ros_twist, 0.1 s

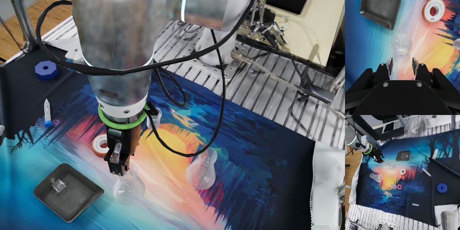R 655 39 177, -1 0 -100, -96 -26 1, 45. Camera 909 243 782, -56 -24 -79, -50 86 9

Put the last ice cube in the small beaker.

twist: {linear: {x: 0.003, y: 0.001, z: 0.060}, angular: {x: 0.00, y: 0.00, z: 0.00}}
gripper: {position: 0.044}
